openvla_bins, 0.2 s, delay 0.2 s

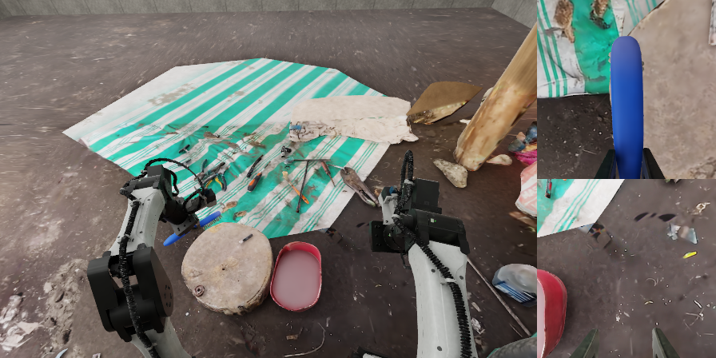R 282 149 639, 5 27 96, 100 3 -6, 40. L -226 142 788, 29 46 84, 56 63 -54, 20. Camera 813, -3 -68 -73

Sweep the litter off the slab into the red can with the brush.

128 128 128 128 128 128 108 149 129 130 127 137 133 0
